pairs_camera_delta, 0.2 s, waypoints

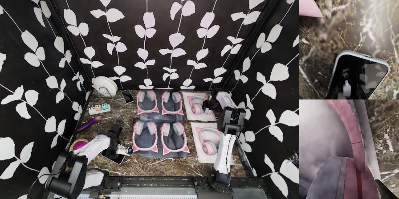R 461 86 1041, 9 53 84, 94 23 -24, 69. L -214 342 845, -2 64 77, -12 76 -63, 30. Camera 897, 2 -64 -77

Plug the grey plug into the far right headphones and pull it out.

R: position x=+0 y=+0 z=+0 grip=-40 | L: position x=+0 y=+1 z=+2 grip=-16
